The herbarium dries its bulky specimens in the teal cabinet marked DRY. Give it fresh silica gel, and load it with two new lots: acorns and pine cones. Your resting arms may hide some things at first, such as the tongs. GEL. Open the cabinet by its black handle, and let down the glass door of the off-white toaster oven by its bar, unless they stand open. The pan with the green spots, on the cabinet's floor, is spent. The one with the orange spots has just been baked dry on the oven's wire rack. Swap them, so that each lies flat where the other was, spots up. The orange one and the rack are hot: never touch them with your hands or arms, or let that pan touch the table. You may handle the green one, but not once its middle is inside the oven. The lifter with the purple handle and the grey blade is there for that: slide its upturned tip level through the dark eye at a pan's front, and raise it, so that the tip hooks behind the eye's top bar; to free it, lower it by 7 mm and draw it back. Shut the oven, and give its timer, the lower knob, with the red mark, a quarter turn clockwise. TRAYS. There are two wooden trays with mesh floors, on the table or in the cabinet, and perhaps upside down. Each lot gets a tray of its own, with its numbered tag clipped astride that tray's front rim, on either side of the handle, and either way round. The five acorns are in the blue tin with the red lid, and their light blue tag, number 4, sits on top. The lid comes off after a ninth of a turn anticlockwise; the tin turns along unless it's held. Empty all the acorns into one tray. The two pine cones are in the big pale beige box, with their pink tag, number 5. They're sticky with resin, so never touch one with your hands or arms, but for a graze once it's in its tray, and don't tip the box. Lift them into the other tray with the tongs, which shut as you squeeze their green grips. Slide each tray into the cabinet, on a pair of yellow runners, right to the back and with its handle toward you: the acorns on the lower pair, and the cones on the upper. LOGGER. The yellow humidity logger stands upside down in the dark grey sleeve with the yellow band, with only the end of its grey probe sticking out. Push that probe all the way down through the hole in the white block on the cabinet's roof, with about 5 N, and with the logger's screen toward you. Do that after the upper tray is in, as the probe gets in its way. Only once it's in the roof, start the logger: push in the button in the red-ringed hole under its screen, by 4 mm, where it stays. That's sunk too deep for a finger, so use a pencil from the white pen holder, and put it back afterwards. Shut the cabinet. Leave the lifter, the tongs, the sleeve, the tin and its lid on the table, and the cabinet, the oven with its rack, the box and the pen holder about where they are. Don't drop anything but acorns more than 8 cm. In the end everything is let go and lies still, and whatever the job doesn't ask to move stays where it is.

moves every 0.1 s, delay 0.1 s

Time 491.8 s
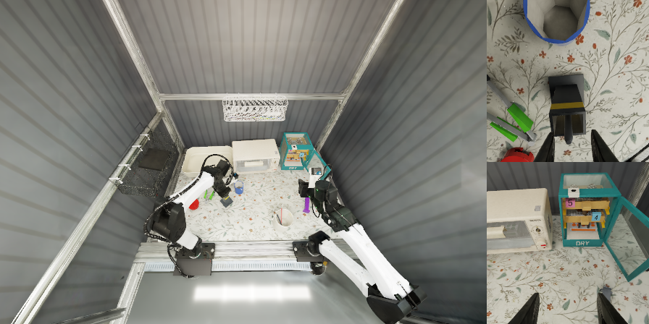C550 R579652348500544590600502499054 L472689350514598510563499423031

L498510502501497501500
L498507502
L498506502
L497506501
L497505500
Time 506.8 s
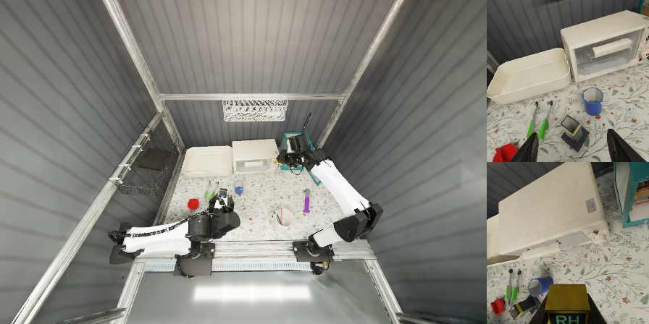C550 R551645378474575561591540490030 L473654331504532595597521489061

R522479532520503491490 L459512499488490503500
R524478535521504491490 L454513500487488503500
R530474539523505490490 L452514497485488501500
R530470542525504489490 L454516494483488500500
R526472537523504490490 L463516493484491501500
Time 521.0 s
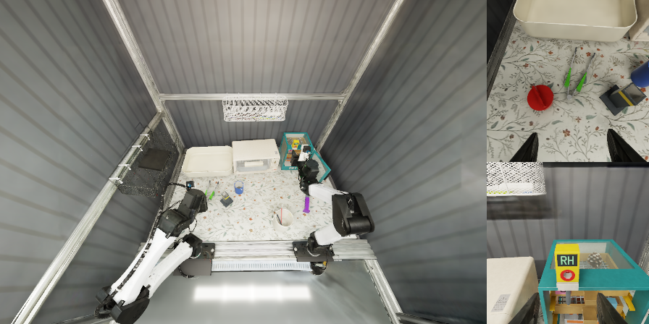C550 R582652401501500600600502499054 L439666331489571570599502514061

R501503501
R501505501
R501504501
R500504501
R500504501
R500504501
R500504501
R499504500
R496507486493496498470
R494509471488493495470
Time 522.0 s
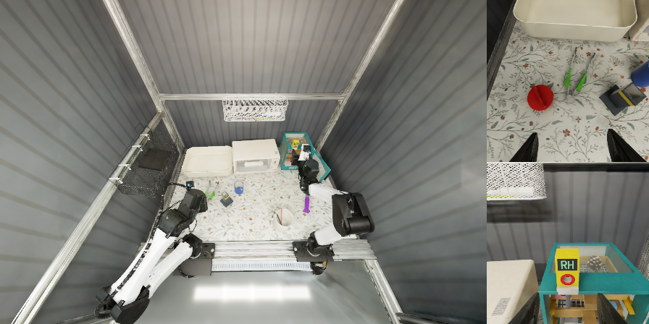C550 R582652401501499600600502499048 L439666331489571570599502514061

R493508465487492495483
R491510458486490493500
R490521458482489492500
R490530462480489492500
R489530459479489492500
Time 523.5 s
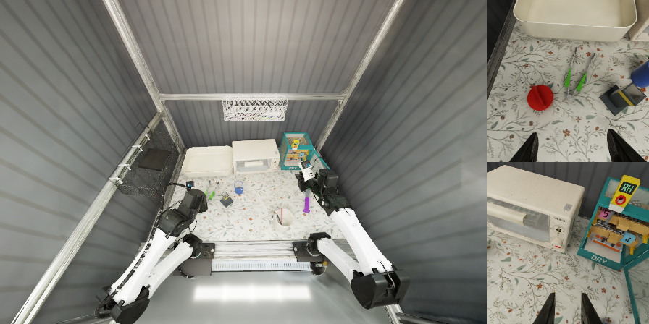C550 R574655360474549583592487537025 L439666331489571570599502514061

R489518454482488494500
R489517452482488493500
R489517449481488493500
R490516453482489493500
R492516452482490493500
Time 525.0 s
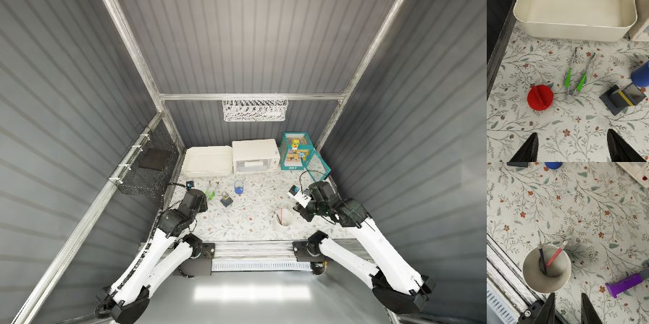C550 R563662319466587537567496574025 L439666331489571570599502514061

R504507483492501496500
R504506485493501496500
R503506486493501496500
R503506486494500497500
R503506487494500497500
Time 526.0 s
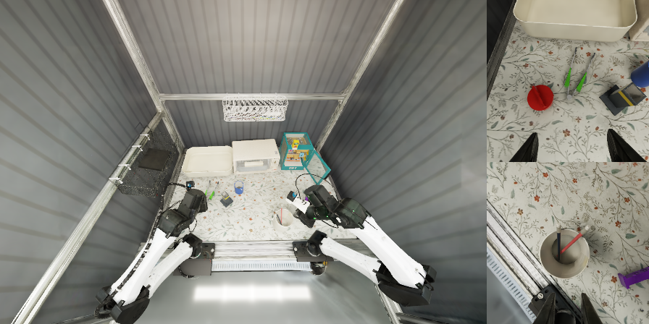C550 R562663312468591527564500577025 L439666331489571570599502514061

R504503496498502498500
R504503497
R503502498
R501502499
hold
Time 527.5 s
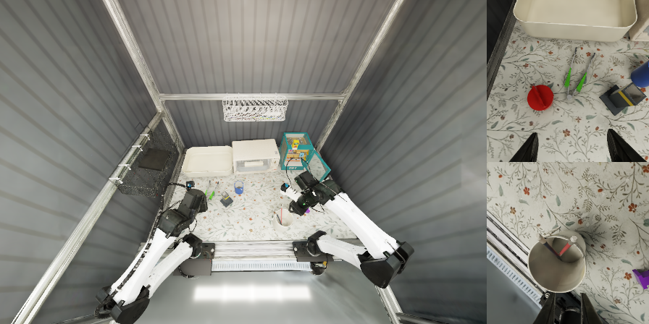C550 R560672321473596503572518567025 L439666331489571570599502514061

R489503511493499506500
R490501509494499506500
R491499508495499506500
R491500509494499505500
R491502507493499505500
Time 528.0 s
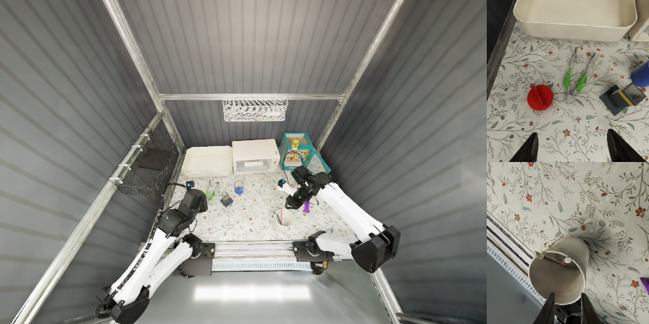C550 R558674325471596495573525563025 L439666331489571570599502514061

R492501506494499505500
R492501506494500505500
R492500507494500505500
R493499504496499505500
R495498502497499504500
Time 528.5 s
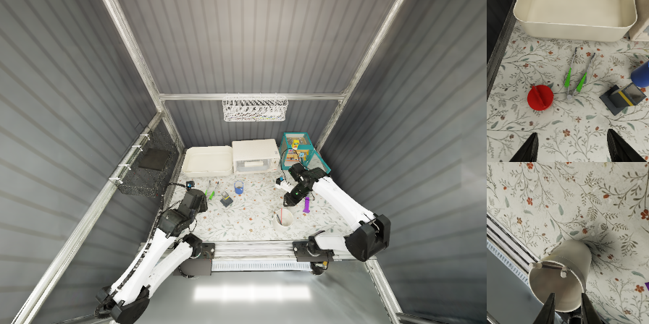C550 R556677329470595489574531560025 L439666331489571570599502514061

R496497499498499504500
R496497499498499504500
R496497499498499504500
R497497499498499504500
R497498499499499503500
R498499498
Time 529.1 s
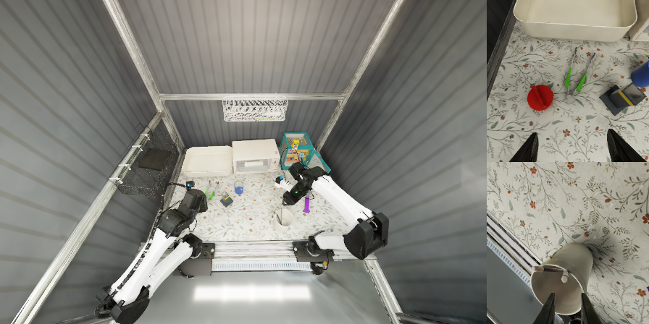C550 R555676329467594488573533560025 L439666331489571570599502514061

R499499498
hold
hold
hold
hold
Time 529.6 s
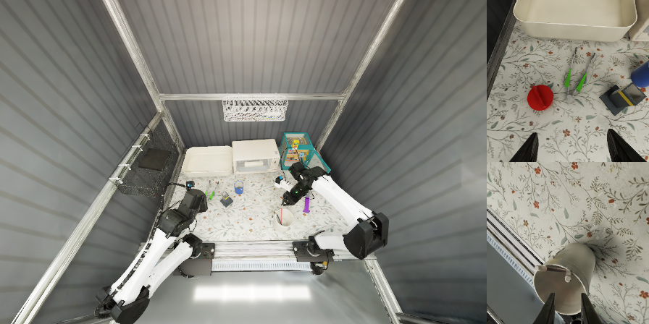C550 R555676329466593487572534561025 L439666331489571570599502514061

hold
R498507499
R495513499
R494517498
R494518497
R494516498
R496512500
R496511500
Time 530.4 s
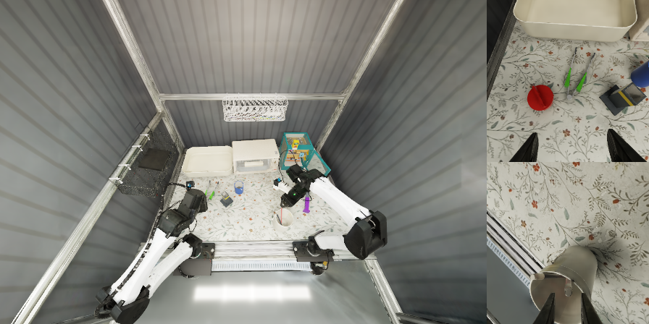C550 R553680328466593487571534561025 L439666331489571570599502514061

R496511500
R496513498
R496513497
R498511498
R499508499
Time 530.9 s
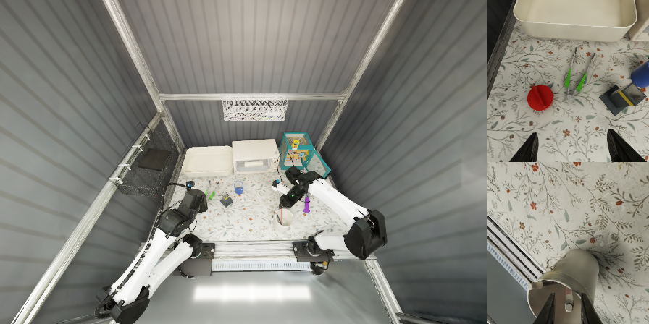C550 R552683328466593487571535561025 L439666331489571570599502514061

R499506499
R500506499
R500506498
R501504498
R500502499
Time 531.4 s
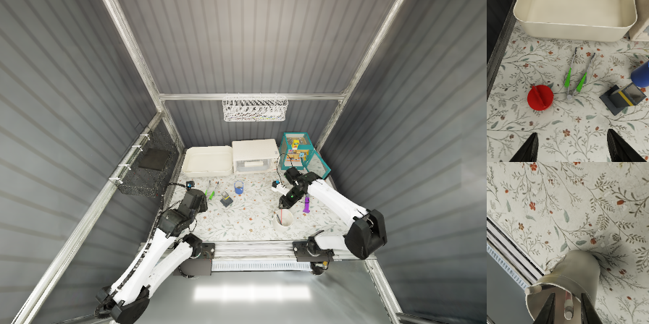C550 R551684328466593487572535560025 L439666331489571570599502514061

hold
hold
hold
hold
R502500500501499499476
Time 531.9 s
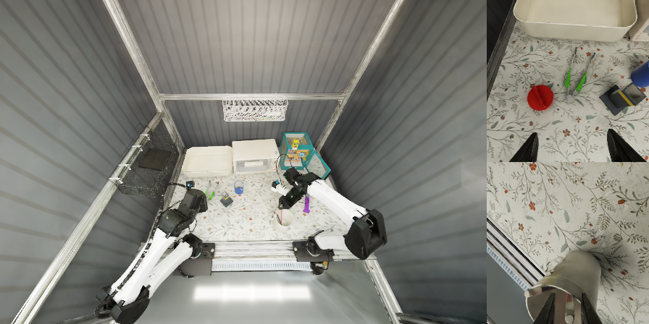C550 R551685328466593487572535560025 L439666331489571570599502514061

R501500500501499499476
R501500500501499499491
R501500500501499499495
R501500501500500500495
R501500501500500500495
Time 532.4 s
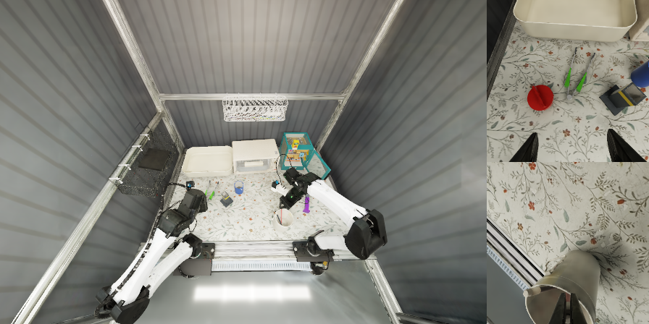C550 R551684328467593487572534560006 L439666331489571570599502514061

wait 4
R501489502504499500495
R501478502508499501495
R501466503511500501495
R500458503513500502495
R500451497512500502495
R502448491510500501495
R503444487509501501495
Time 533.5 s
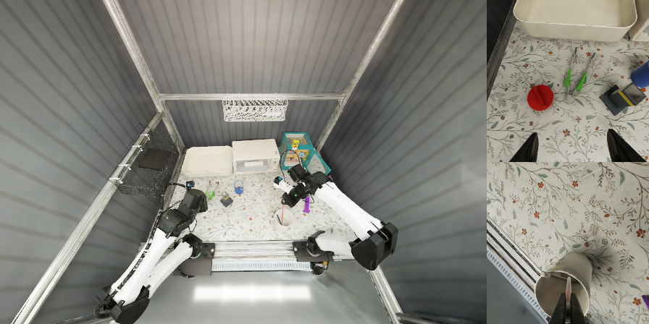C550 R552671329465594502571525566006 L439666331489571570599502514061

R504443485509502501495
R505445483508502501495
R506446482507503500495
R505465486503503500495
R504483491500503499495
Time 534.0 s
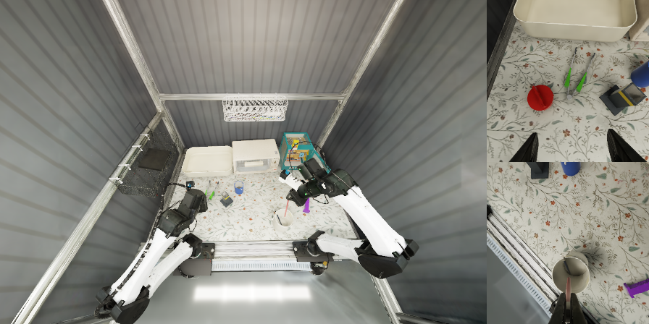C550 R552648324462591517569516571006 L439666331489571570599502514061

R504499495497503498495
R501500498498502499495
R499499500
R497498500
R497498501
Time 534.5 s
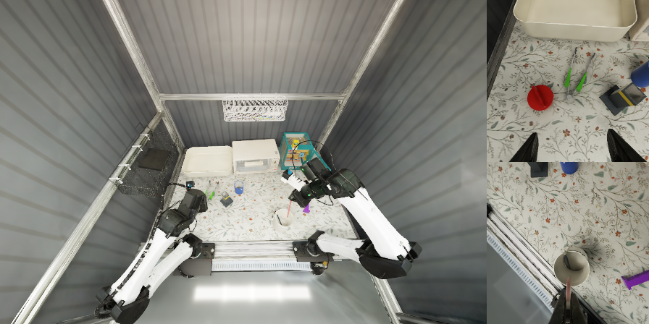C550 R554646322464592517570515569006 L439666331489571570599502514061

R498498501
R499498501
R499498501
hold
hold
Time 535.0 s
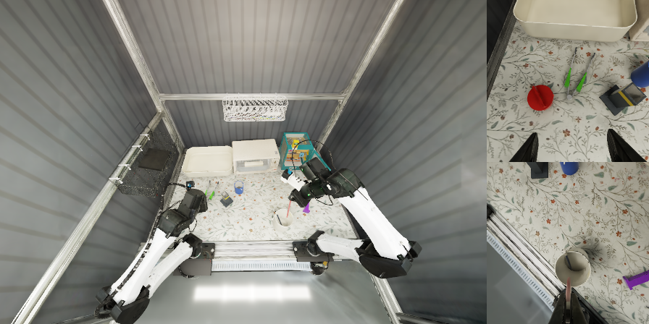C550 R553646322464592517571515569006 L439666331489571570599502514061

hold
hold
R504497506507498498495
R509495512515495497495
R513492518522492495495
R516491520526490494495
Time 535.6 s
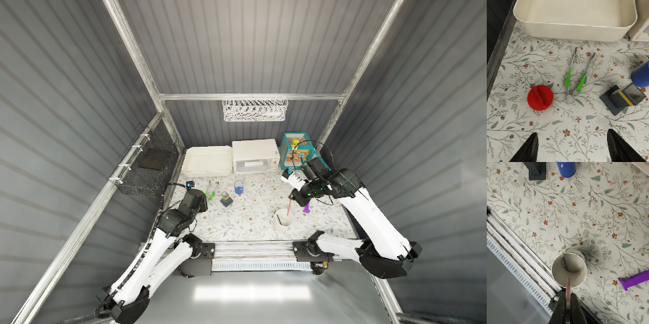C550 R554645324465591522570510571006 L439666331489571570599502514061

R517493522528490492495
R516495524528490491495
R515495525528489491495
R515494526529489492495
R514493526529489492495
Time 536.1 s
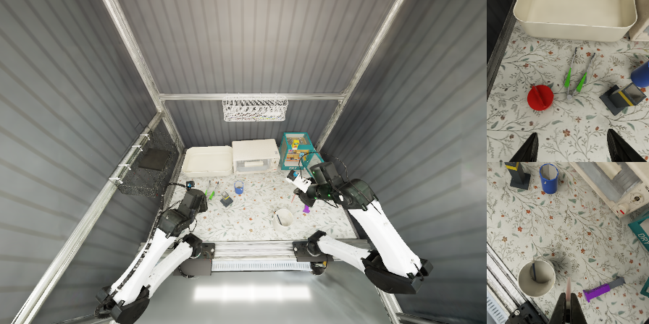C550 R561642330467582547560480578006 L439666331489571570599502514061

R512493526530488492495
R511492526530487492495
R511492526530487492495
R508492525531486492495
R506492524531485492495
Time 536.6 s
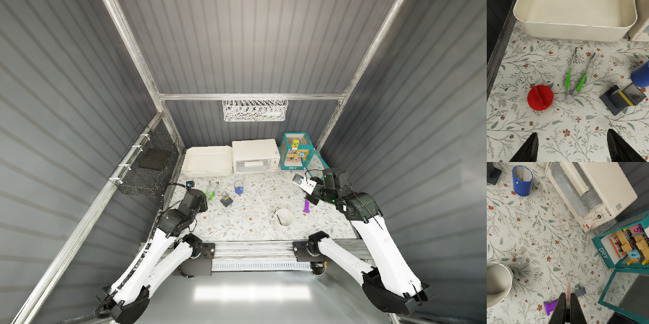C550 R568642338469567568550451572006 L439666331489571570599502514061

R504493523531484492495
R505491523532484493495
R503493523532483492495
R503494522533482492495
R501496520533482492495
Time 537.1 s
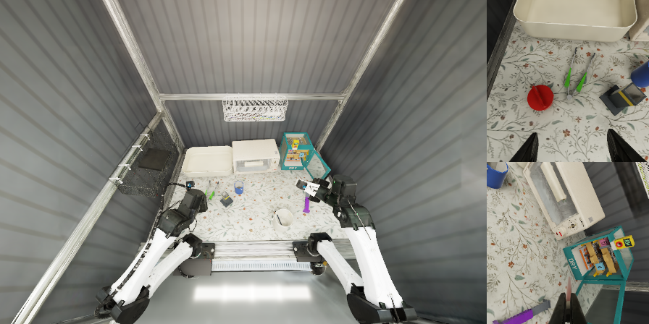C550 R574644344467549581538429559006 L439666331489571570599502514061

R501497519534482492495
R501498517535482491495
R502497517535482490495
R503497515536482490495
R503496515536483489495
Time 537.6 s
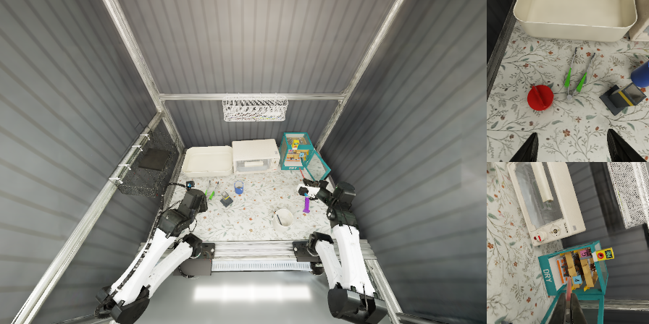C550 R578651351458525587526411538006 L439666331489571570599502514061

R502498516536484489495
R501495516535486489495
R499488510530489490495
R497481508526493491495
R496478506522495492495
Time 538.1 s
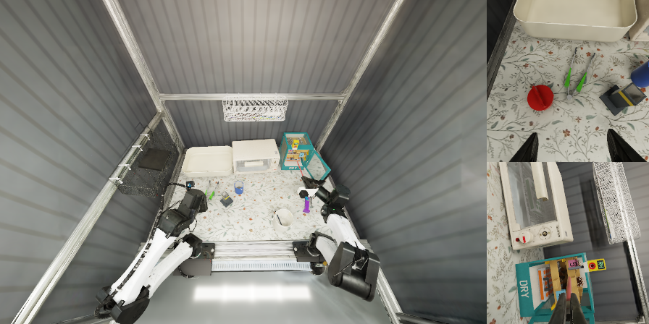C550 R581658360447505585517403517006 L439666331489571570599502514061

R496486508516497494495
R496493504510498497495
R496493503508499497495
R497493504507500498495
R497497506504501499495
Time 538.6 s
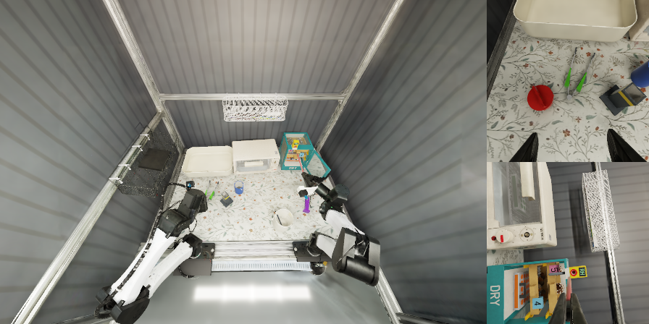C550 R580655363444496583511401503006 L439666331489571570599502514061

R498498508504502499495
R500496509504503499495
R502495508504503499495
R503494506504503499495
R503493503504502499495
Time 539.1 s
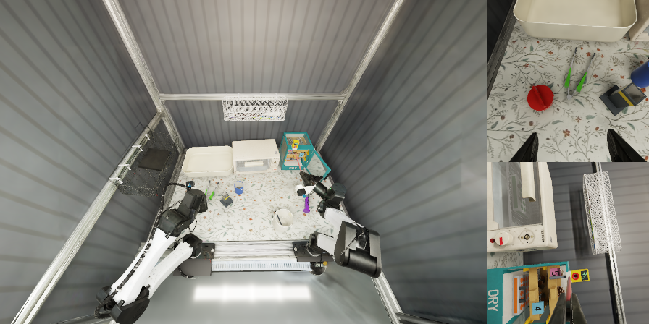C550 R579656365443496582511401502006 L439666331489571570599502514061

R502494502504502499495
R502495502503502499495
R502495502503502499495
R502496502
R501497501
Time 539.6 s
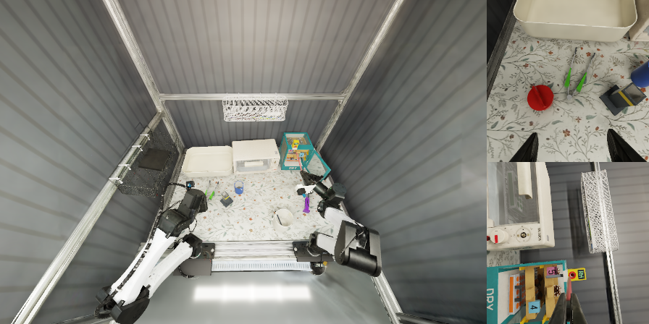C550 R579655365444494583510401500006 L439666331489571570599502514061

hold
hold
hold
hold
R499500505
R499499509499500500495
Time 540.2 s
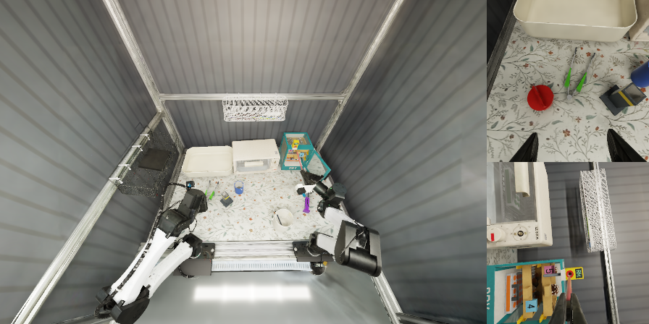C550 R580654366445493583510401498006 L439666331489571570599502514061

R499498512
R500498512
R500501510
R501503510497501501495
R501502509497501501495
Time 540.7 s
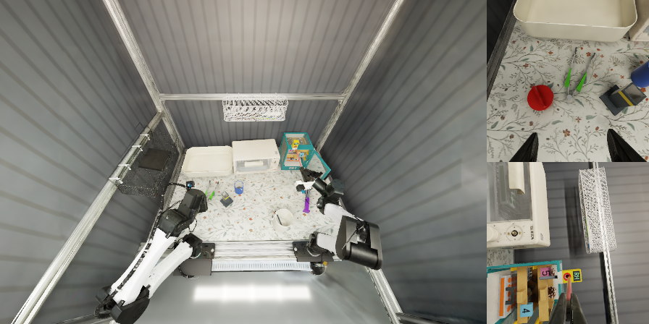C550 R579653370445493583510400498006 L439666331489571570599502514061

R501502510497501501495
R500503507497501501495
R500505504497501501495
R500505502
R501505501
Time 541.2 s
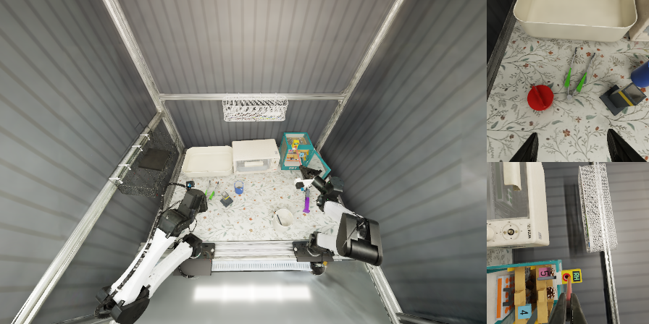C550 R579652372446493584510401498006 L439666331489571570599502514061

R501505501
R501505501
R501504501
R500503500
hold
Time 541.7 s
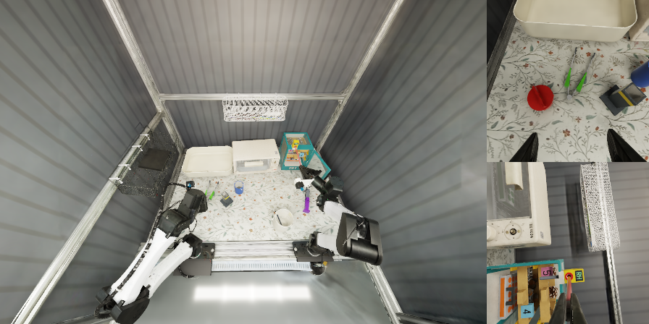C550 R579653373446494584511401500006 L439666331489571570599502514061

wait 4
R501499500
R501498501
R501498501
R501498501
R501498501
hold
hold
hold
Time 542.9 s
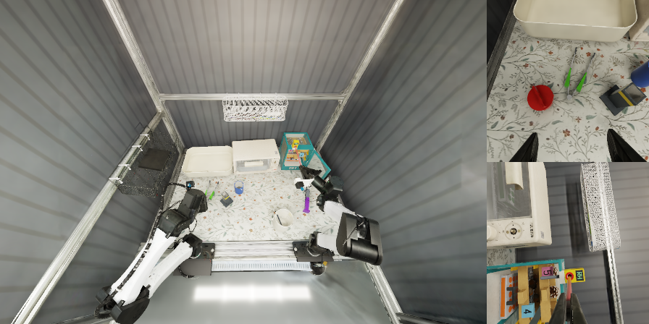C550 R579653373446495584511401500006 L439666331489571570599502514061

hold
hold
R500501501
R501501502
R501501502
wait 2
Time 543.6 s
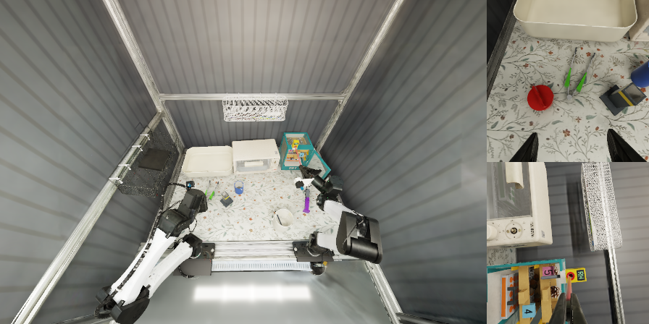C550 R579653374446495584511401501006 L439666331489571570599502514061

hold
hold
hold
hold
hold
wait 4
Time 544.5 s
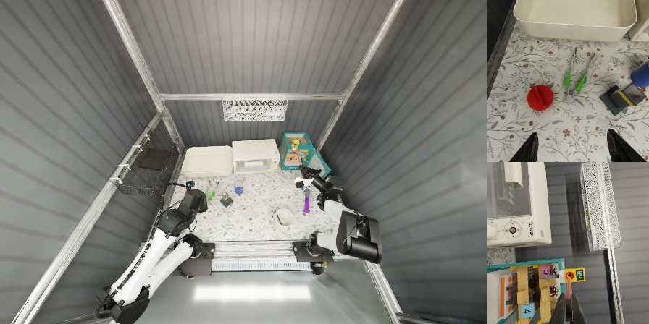C550 R579653374446495584511401500006 L439666331489571570599502514061

hold
hold
R499500502
R499500503500499500495
R499500503
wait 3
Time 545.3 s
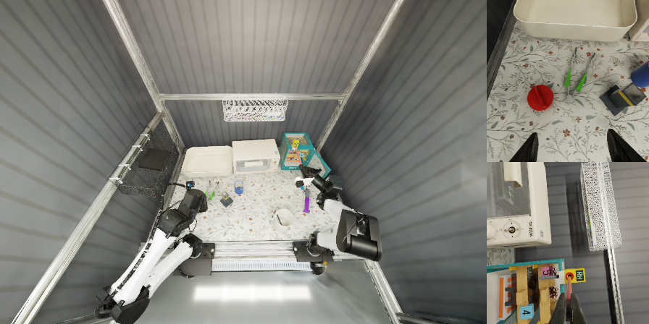C550 R579653375446494584511401500006 L439666331489571570599502514061

hold
R499500502
R500500504
R500500504
R500500502
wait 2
R500500503
R500499506499500500495
R500499506
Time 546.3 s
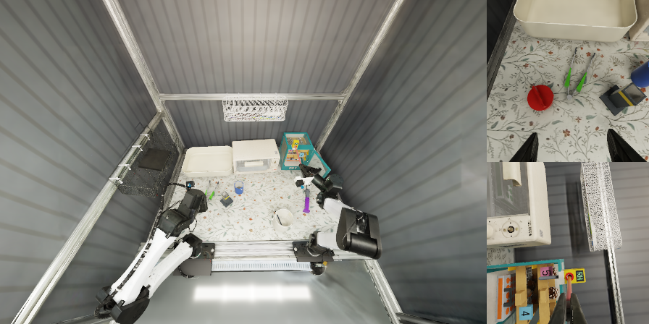C550 R580653376445494583510401500006 L439666331489571570599502514061

R500500507
R500501508
R500501508
R500501505
R500501502
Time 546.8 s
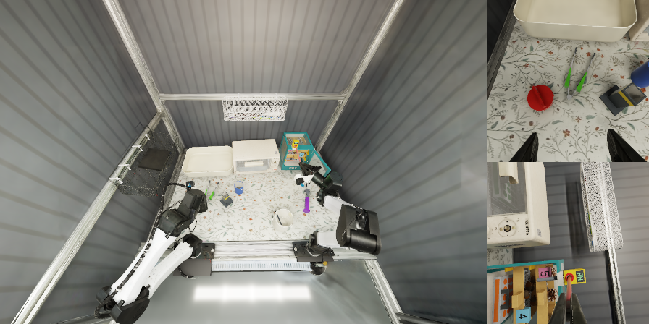C550 R580652378445495583511401501006 L439666331489571570599502514061

R500501502
R500502502
R500501502
R500501502
R500501502
R500501502
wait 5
R500501503499500501495
R501501504
R501501504
R501501504
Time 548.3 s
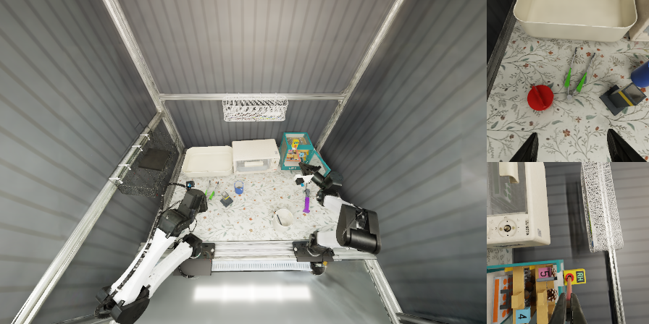C550 R580652379444495583510401501006 L439666331489571570599502514061

R501501504
R501501504
R501501504
R502500504
R502501504
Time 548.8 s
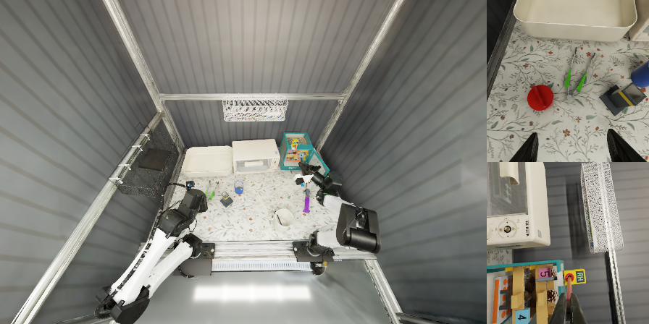C550 R579652379444495582510401501006 L439666331489571570599502514061

R502501504
R502501503
R502500503
R502501504
R502501504
R502501503
R502501497
R502502490500503501495
R502503483500503501495
R501504476500503500495
R500503473
R500504474
R501506479
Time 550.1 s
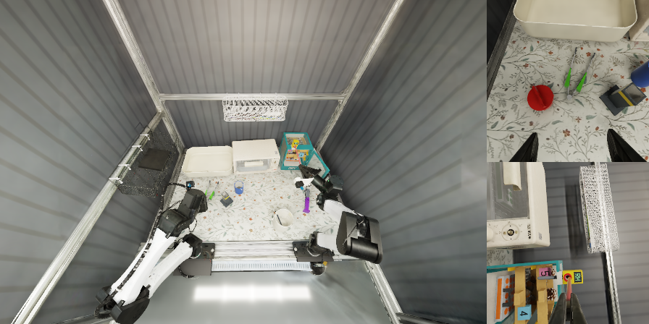C550 R578651372445493583510400499006 L439666331489571570599502514061

R503507482
R503507484
R502507483
R500507483497498501495
R500507483497498501495
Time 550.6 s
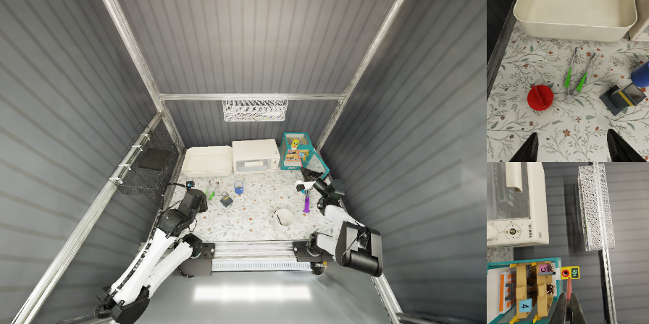C550 R579651368447493585509400498006 L439666331489571570599502514061

R499507483497497501495
R499508484497497502495
R498509488497497502495
R498509490496497502495
R499508492497497502495
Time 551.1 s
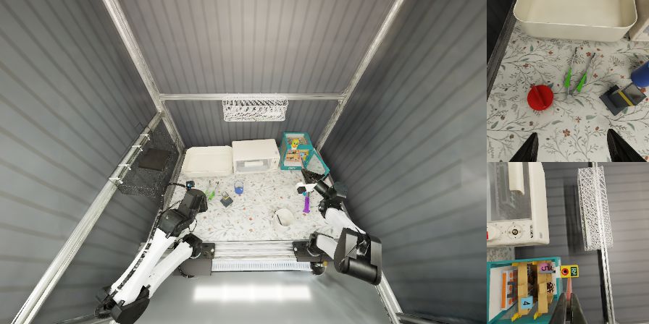C550 R580651365447494584509400498006 L439666331489571570599502514061

R499507492497498502495
R499507492498498501495
R499507493498498501495
R499506494498498501495
R499503496
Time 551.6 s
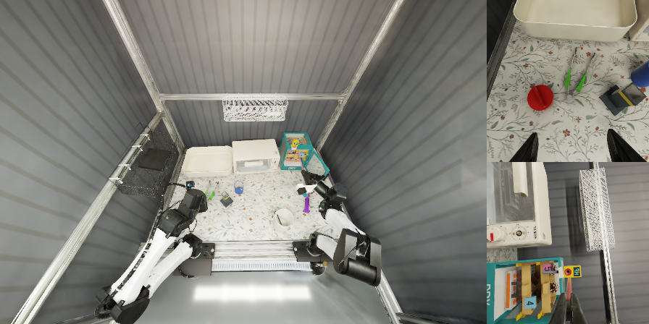C550 R580652364446495584510400500006 L439666331489571570599502514061

R499501497
hold
hold
hold
hold
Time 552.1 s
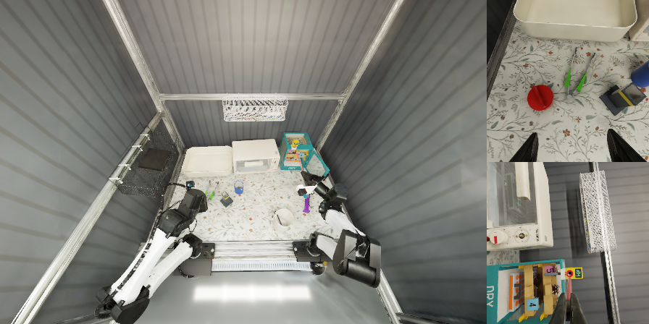C550 R579653363445495583511401501006 L439666331489571570599502514061

hold
R496498487496502501495
R492494473492503502495
R491494470491503502495
R492497478484506505495
R494503489474509507495
R494499492470511508495
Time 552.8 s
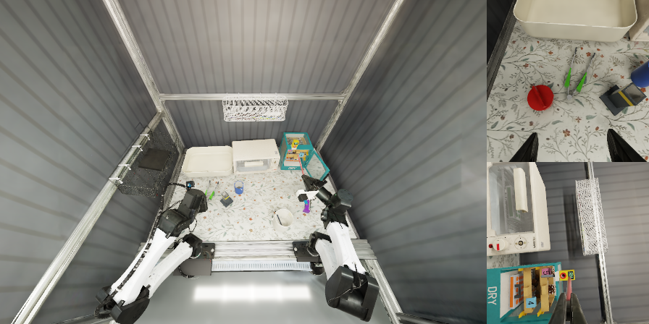C550 R575647353446498584512401505006 L439666331489571570599502514061

R495493491470512508495
R497498490469513508495
R497502490467514508495
R498503489467514507495
R498501488468514506495
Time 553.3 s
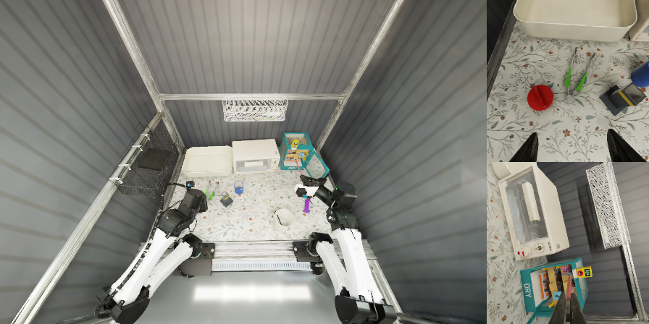C550 R570639348453522586523410536006 L439666331489571570599502514061

R499503487469515506495
R498504486470515506495
R499505485471515506495
R500504486472515505495
R499504486473515505495
